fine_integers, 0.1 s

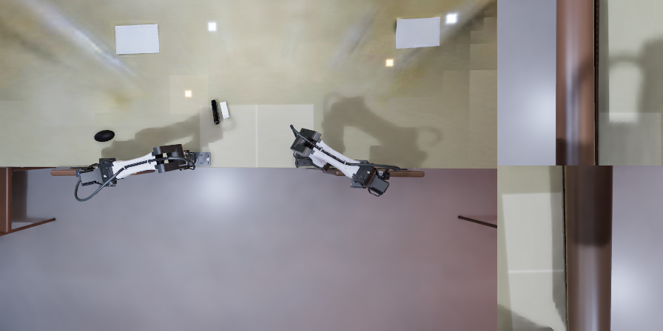R -59 -467 158, 2 -29 -96, -100 2 -2, 74. L -58 647 176, 0 49 -87, 100 1 0, 75. Camera 6 0 1468, -3 1 -100, 0 -100 -1
-5945,-46741,15849,20539,-20942,3252,7382,-5801,64664,17564,-19240,-19458,-5035,7536

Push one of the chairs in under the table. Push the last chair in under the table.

-6244,-46782,17624,20354,-20485,3474,7532,-5788,64692,17549,-19245,-19450,-5031,7504
